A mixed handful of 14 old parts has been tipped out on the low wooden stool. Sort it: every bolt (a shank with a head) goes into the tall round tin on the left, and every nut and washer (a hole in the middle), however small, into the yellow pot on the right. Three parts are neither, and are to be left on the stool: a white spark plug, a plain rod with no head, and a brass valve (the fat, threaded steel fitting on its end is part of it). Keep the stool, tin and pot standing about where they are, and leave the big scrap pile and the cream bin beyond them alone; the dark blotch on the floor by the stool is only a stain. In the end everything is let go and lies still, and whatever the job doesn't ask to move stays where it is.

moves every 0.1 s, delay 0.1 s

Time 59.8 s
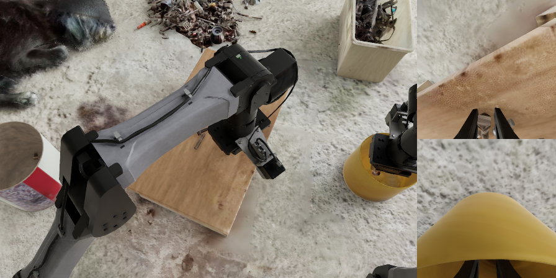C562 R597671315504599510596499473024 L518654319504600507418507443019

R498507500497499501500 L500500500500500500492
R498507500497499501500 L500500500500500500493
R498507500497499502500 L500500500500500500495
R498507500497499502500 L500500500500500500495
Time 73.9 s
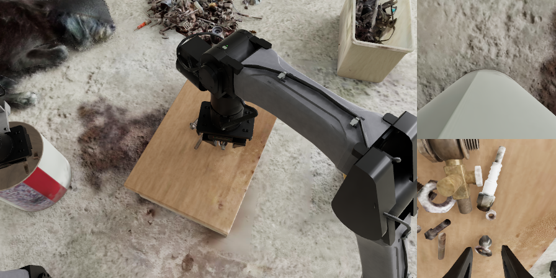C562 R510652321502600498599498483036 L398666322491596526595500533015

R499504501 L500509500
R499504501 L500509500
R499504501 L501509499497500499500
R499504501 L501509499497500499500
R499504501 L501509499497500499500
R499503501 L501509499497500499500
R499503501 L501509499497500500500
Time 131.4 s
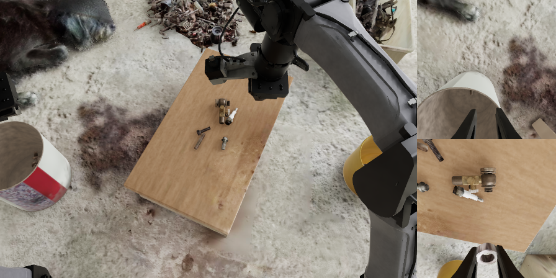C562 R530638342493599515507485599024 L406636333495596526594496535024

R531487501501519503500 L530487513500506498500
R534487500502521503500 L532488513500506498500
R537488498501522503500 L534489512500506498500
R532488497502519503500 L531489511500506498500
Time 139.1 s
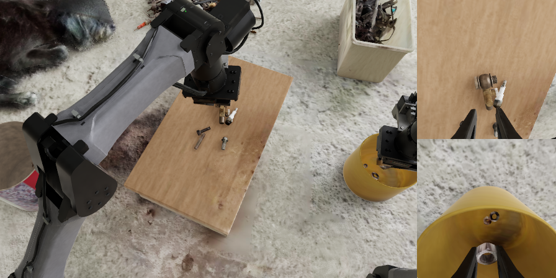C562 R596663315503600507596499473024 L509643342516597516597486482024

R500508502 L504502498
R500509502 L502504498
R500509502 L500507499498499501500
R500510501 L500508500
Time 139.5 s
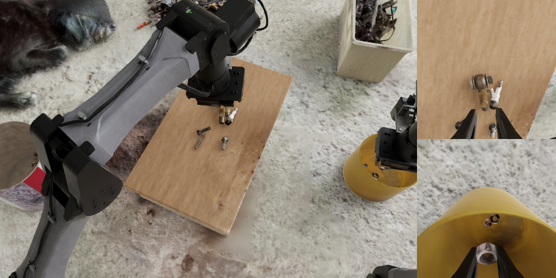C562 R596665315504600508596499473024 L511643341517597515597486482024

R500511501 L500511500498499502500
R500512501 L500511500
R500511502 L500508500498499502500
R500512501 L500507500
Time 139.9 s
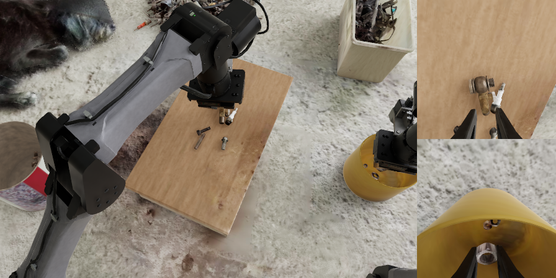C562 R596666315504600509596499473024 L511645342515598514598487483024

R500513502 L500509500
R500514501 L498507499
R500512501 L498507499
R500510500497500501500 L498509498498500502500
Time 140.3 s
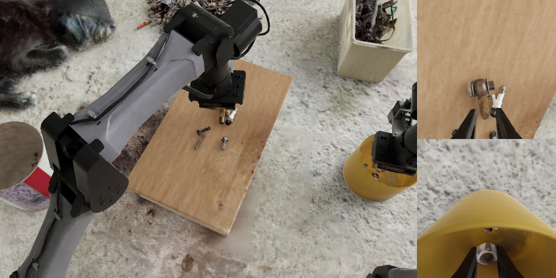C562 R596668315504599510596499473024 L511647342514598512598488483024

R500509500497500501500 L499507499
R500508499497500501500 L499504499
R500508499497500501500 L500503500
R500508499497500501500
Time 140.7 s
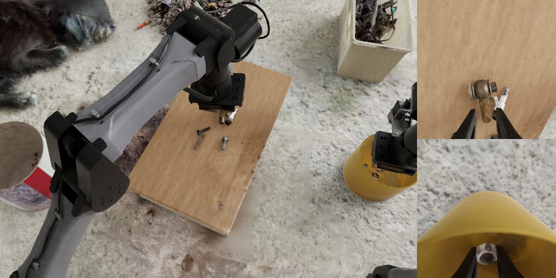C562 R597668315504599510596499473024 L511649342513598511598489483024

R499508499497500501500
R499508499497500501500
R499507499497500501500
R499506499
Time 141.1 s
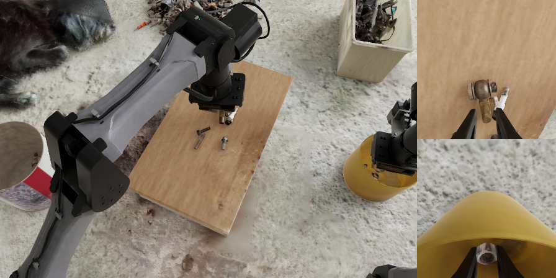C562 R597669315504599509596499473024 L511649342513598511598489483024

R499506499
R499505499
R499505499
R499504500
R500503500
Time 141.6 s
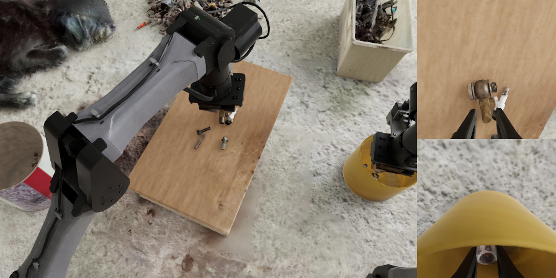C562 R597670315504600508596499473024 L511649342513598511598489483024

R500503500
R499503500
R500502500
R500502500
R500502500
R500502500
R500502500
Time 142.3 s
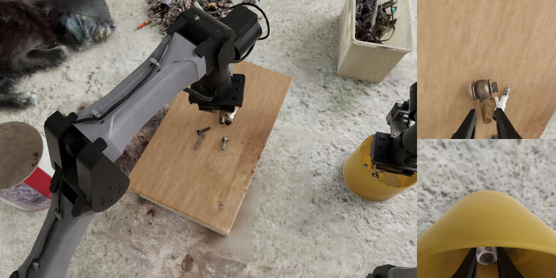C562 R597670315504600508596499473024 L510649341513599511598489483024

hold
hold
hold
R500500501500499500514 L500499500501500500495
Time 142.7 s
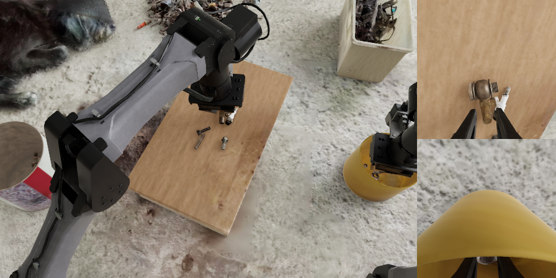C562 R597670315503600507596499473024 L510649341513599511598489483024

R500499501500499500507 L500499500501500500495
L500498500501500500490
L501494502502500499490
R500499502 L501494503502500499492
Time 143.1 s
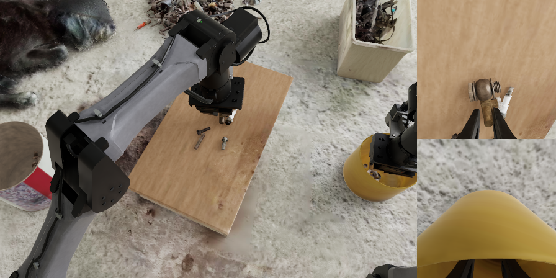C562 R597671315503600507596499473031 L510651340512599510598490483014

R500499502 L500494503502500499494
R500499502 L500494503502500499495
R500499502 L500494503502500499495
R500499502 L500494503502500499505
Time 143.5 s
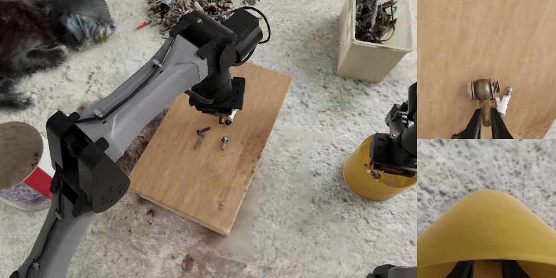C562 R597671315503600507596499473031 L510651340512599510598490483013

R500499502 L500494503
R500499502 L500494503
R500499502 L500494503
R500498502 L500494503
R500498501 L500494503
R500498501 L500494503
R500498502 L500494503
R500498502 L500494503
R500498502 L500494503
R500498502 L500494503
R500498502 L500494503
R500498502 L500494503
R500498502 L500494503
L500494503
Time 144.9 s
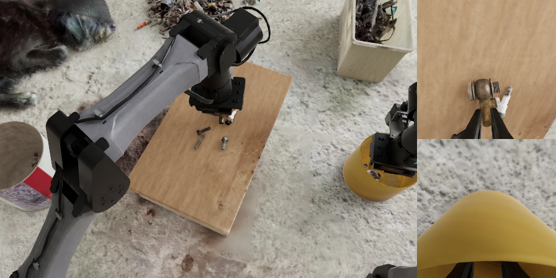C562 R597670315503600507596499473031 L510651340512599510598490483013

L500494503
L500494503
L500494503
L500494503
L500494503
L500494503
L500494503
L500494503
L500494503
L500494503
L499494502501501499500
L499494501501503499500
L497494502501506499500
L496494503501510499500
L494494504501514499500
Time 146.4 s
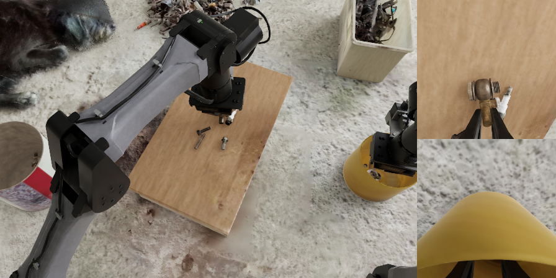C562 R597670315503600507596499473031 L511651340512599510597490480013

L493494505501517499500
L491494506501519499500
L489494508501520499500
L489494508501520499500
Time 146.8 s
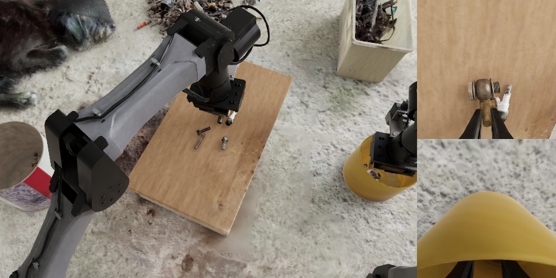C562 R597670315503600507596499473031 L510651341513599508594490466013

L488494508501519499500
L489495507501517499500
L489495507500514499500
L492498505499510500500
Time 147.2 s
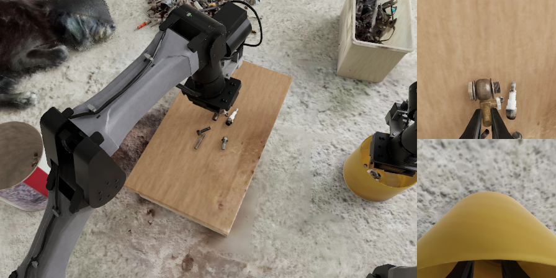C562 R597670315503600507596499473031 L508651342515599506586490450013

L495501503498507500500
L497501502499505499500
L498501501499503499500
L498500501499502499500
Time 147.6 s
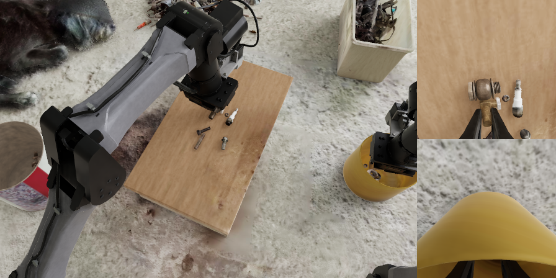C562 R597670315503600507596499473031 L507651343514599506583491446013

L497501501
L498500501
L498500501
L498500501
L498500501
L498500501
L498500501
L498500501
L498500501
L498500501
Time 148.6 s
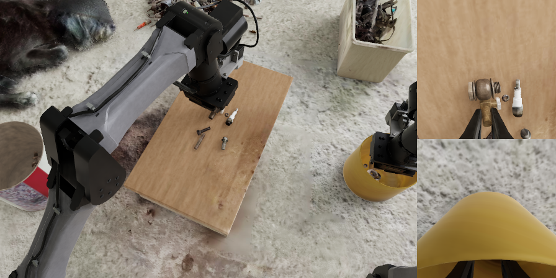C562 R597670315503600507596499473031 L507651343515599505583491445013

L498500501
hold
hold
hold
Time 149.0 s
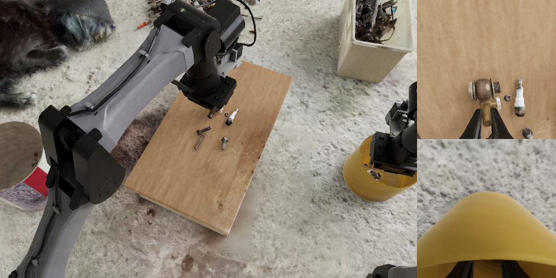C562 R597670315503600507596499473031 L506651343515599505583490444013

hold
L499500500
L498501501
L497500502
L497501502
L497500502500500500514
L497501501499500500506
hold
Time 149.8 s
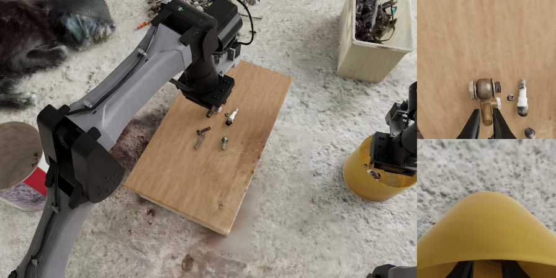C562 R597670315503600507596499473031 L506651344516599505583490445023

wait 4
L500494499501500499500
L500487500503500498500
L503477494506499498500
L506468489509497497500
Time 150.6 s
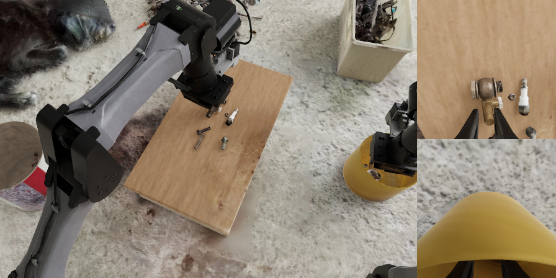C562 R597670315503600507596499473031 L505651343515599504583489445019

L509464481512494498530
L514462479515492497530
L517467485515492497516
L518480496513492497500
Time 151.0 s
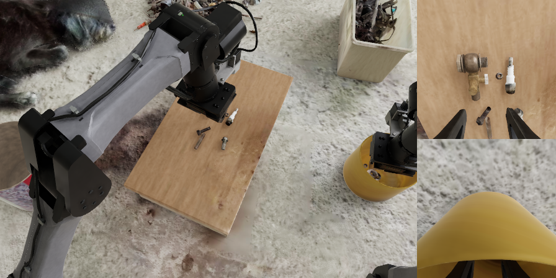C562 R597670315503600507596499473031 L506646335513599506584492446048

L516490505510492498500
L513496506508493499500
L514498505507494500500
L515499504507496500500
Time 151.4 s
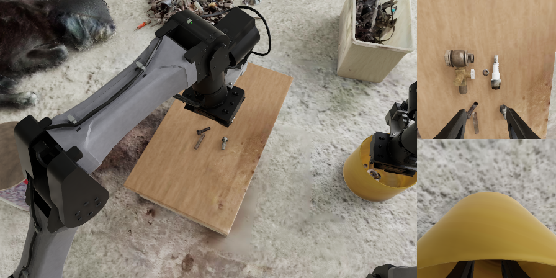C562 R597670315503600507596499473031 L509644333513599511587494450048

L515500506506496499500
L514502506506497500500
L513502508505497500500
L514502507505497500500
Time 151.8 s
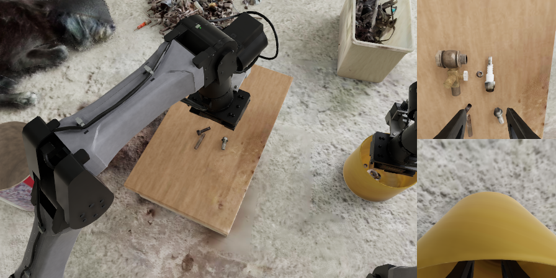C562 R597670315503600507596499473031 L511646333512599511587495451048

L511501506505497500500
L508499505505497500500
L506497505505498500500
L506497505505498500500
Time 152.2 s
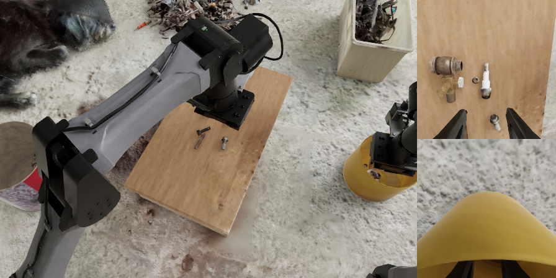C562 R597670315503600507596499473031 L513647333512599512588495452048

L506497505505498500500
L506497505505498500500
L506497505505498500500
L506497505505498500500
L506497505505498500500
L506498504504499500500
L504499503
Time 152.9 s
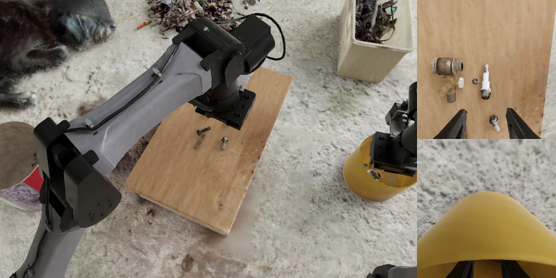C562 R597670315503600507596499473031 L514646334511598514588497453048

L502500503
L501500503
L501500503
L501500503
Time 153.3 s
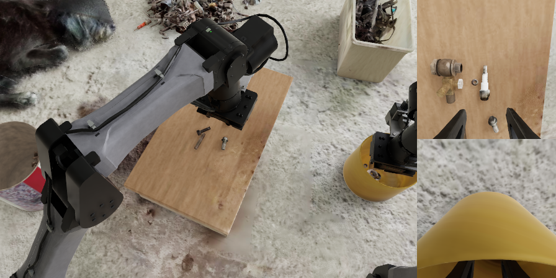C562 R597670315503600507596499473031 L514646334511598515588498453048

L501500502
L501500502
L501500502
L501500502
L501500502
L501500502
L501500502
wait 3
L503501500
L506502500
L508502500
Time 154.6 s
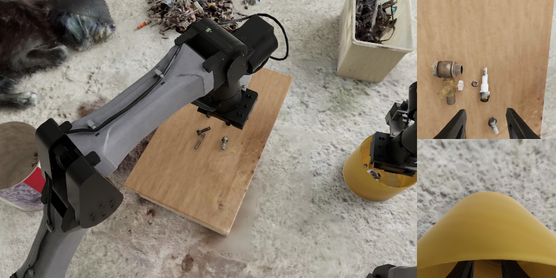C562 R597670315503600507596499473031 L515646335511598516588497453048

L510502499
L506504497
L502506496498500502500
L499507496497500503500
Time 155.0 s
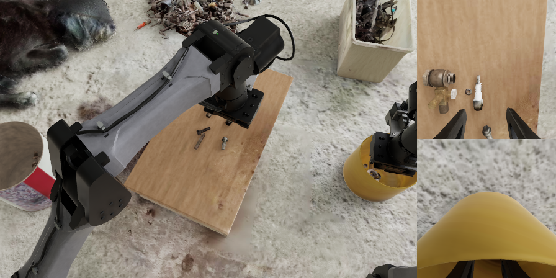C562 R597670315503600507596499473031 L518647335512598517588497453048

L498510497497500503500
L497510496497500504500
L496508495497500503500
L496510495497500504500
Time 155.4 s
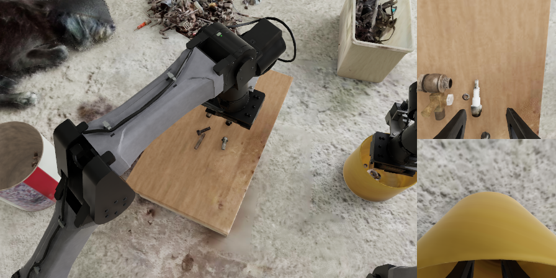C562 R597670315503600507596499473031 L518649336512598516588497453048

L496511495496500504500
L496512494496500504500
L496511495496500504500
L497508495497500503500
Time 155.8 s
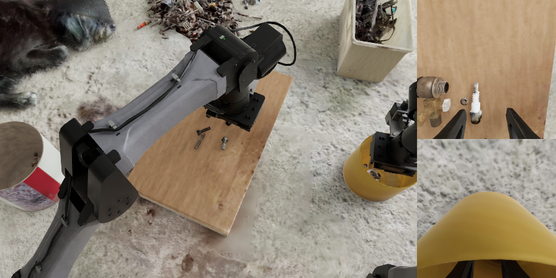C562 R597670315503600507596499473031 L518652336510598515588498453048

L497508495497500503500
L497508495497501503500
L497509495497501503500
L497510495497501504500
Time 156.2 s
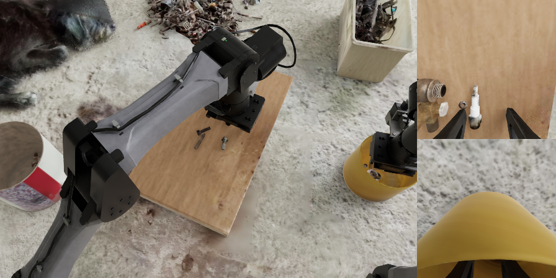C562 R597670315503600507596499473031 L518653336509599514589498454048

L496511494496501504500
L496513494496501504500
L500500500500500500500
hold
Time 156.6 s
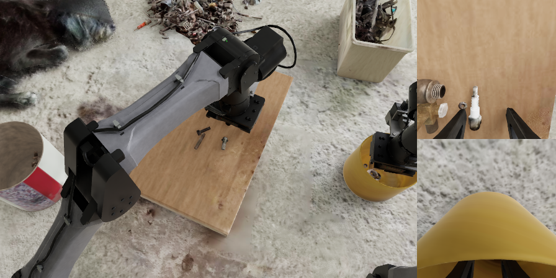C562 R597670315503600507596499473031 L518654336509599514589498454048

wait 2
L499500499499500501495
L499500499499500501495
L499500498499500501494
L497501497499500501494
L497501498499500501494
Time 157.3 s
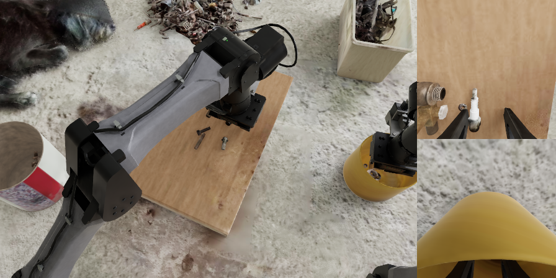C562 R597670315503600507596499473031 L519653337509598515589498454040

L497501497499500501494
L497501496498500501494
L497501496498500501494
L497501496498500501494
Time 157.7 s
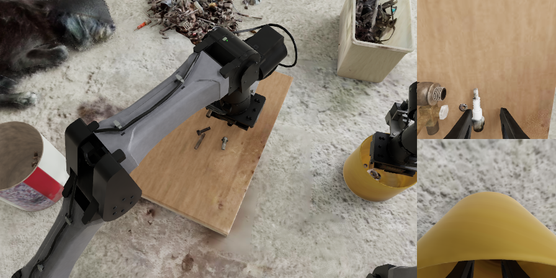C562 R597670315503600507596499473031 L519653337509598515589499454032

L497501496498500501494
L497501496498500501494
L497501496498500501494
L498501496498500501494
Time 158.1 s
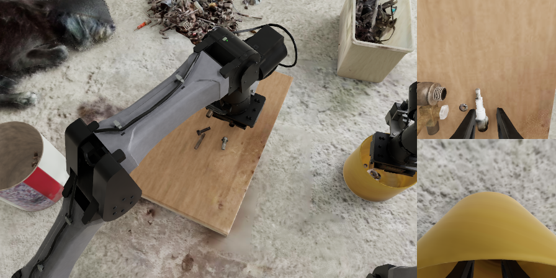C562 R597670315503600507596499473031 L519653337509598515589499454024

L498501497
L498500497
L499500497
L499500497
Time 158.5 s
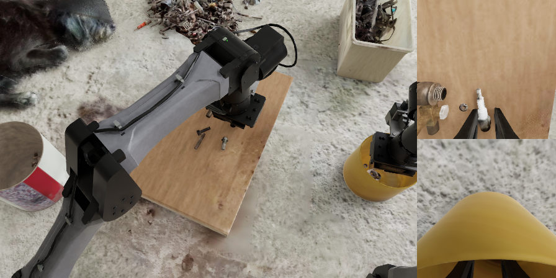C562 R597670315503600507596499473031 L519653337509598515589499454021

L499500497
L499500498
L499500498
L499500498
L499500498
L499500498
L499500498
L499500498
L500500498
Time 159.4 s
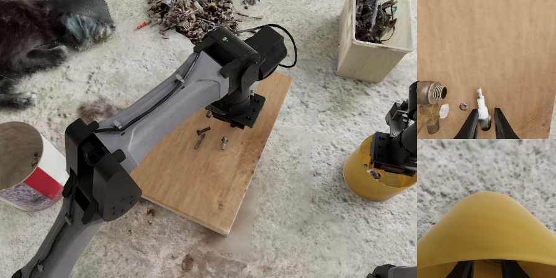C562 R597670315503600507596499473031 L518653337509599515589499454021

hold
hold
hold
hold
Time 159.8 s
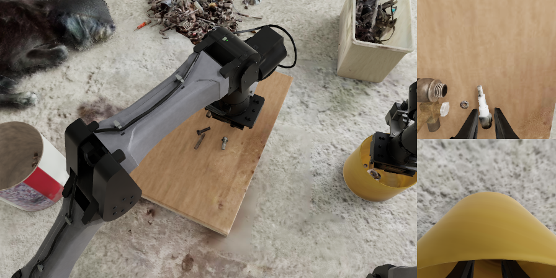C562 R597670315503600507596499473031 L518653336508599514589499454021

L501493500501500498500
L500486500502500497500
L496472498503498495500
L493458495504497493500
L482456487501491493500
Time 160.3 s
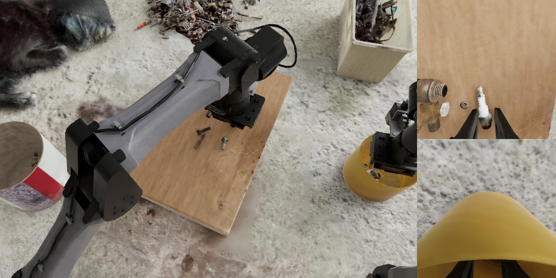C562 R597670315503600507596499473031 L518653336508599514589499454021

L471458479498486494500
L466467475495484496508
L470476478495484496508
L474483483495486497505
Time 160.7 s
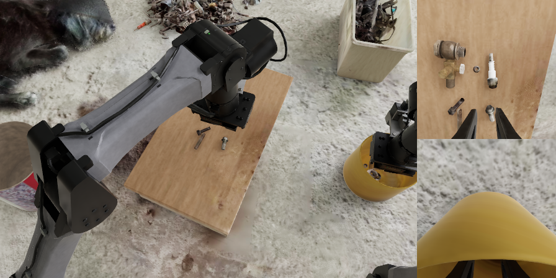C562 R597670315503600507596499473031 L512644330509599512593496464025

L480487488496489497500
L490491491497491498500
L496495492497493499500
L498497491497494500500
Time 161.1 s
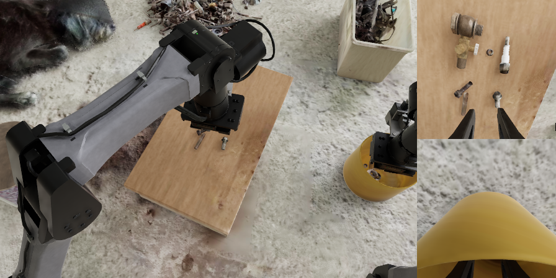C562 R597670315503600507596499473031 L508644326509599508596494474028

L499499492497495500500
L499499494498496500500
L502501494498497500500
L504503495
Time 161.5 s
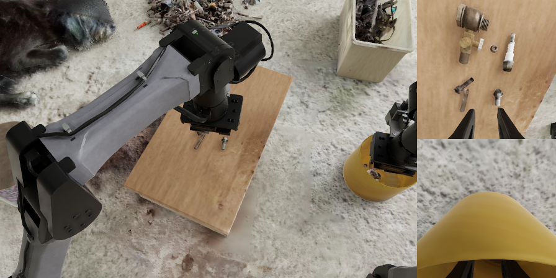C562 R597670315503600507596499473031 L507644326508599507598494480028

L506505495498499501500
L507505495
L505503496
L502500496
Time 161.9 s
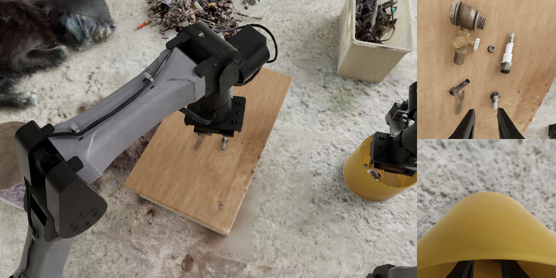C562 R597670315503600507596499473031 L508646325507600506598494481028

L500498497
L500498497
L500499497
L500499497
L500499497
L500499497
L500499497
L500499497
L500499497
L500499498
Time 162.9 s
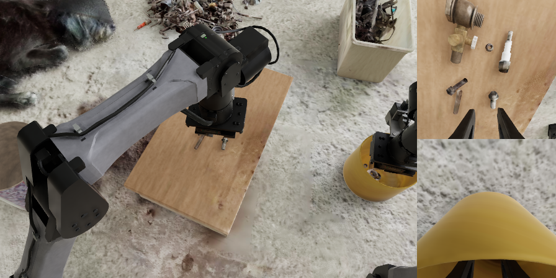C562 R597670315503600507596499473031 L509646324507600505598494481028

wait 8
L501500499
L504500499
L506501498
L508502498
L507505499499500501500
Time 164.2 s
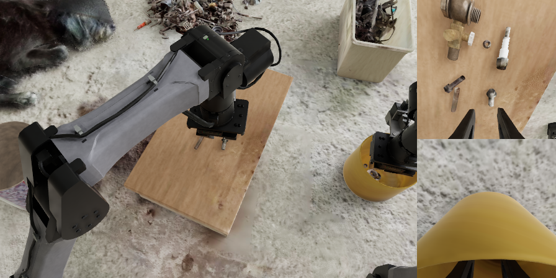C562 R597670315503600507596499473031 L510646323507600505598494481028

L505509501
L503512502498500502500
L501513501498500503500
L501514501498500503500
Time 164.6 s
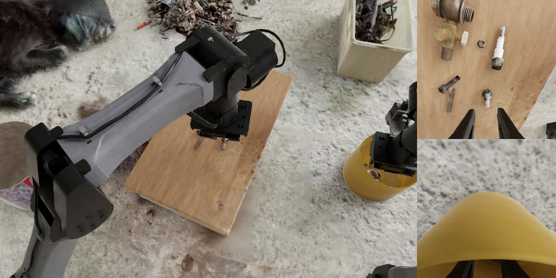C562 R597670315503600507596499473031 L511647323506600504598495481028

L501513502498500502500
L502513502498500502500
L502514502498500503500
L501514502498500503500
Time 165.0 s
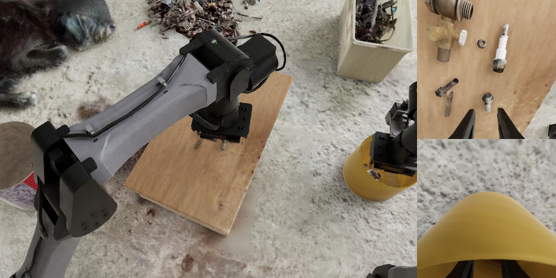C562 R597670315503600507596499473031 L511649323505600502598496481028

L501513502498500502500
L501511501
L501511501498500502500
L500514501498500503500
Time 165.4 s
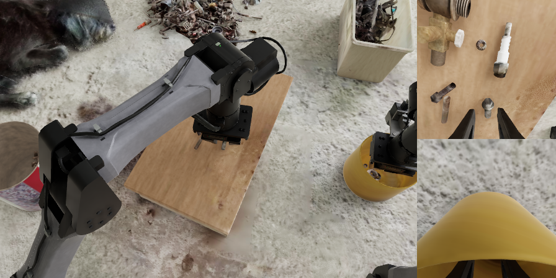C562 R597670315503600507596499473031 L511651323504600501598497481028

L500515501498500503500
L500514501498500503500
L500513501498500502500
L500514501498500503500
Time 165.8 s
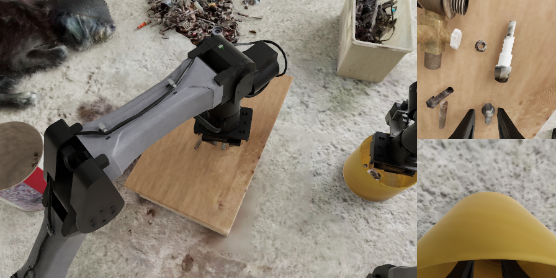C562 R597670315503600507596499473031 L511653323502600500598498481028

L500515501498500503500
L500516501498500503500
L500517501498500503500
L500500500500500500500
hold
L500500500
hold
L500500500500500500495
L500500500500500500495
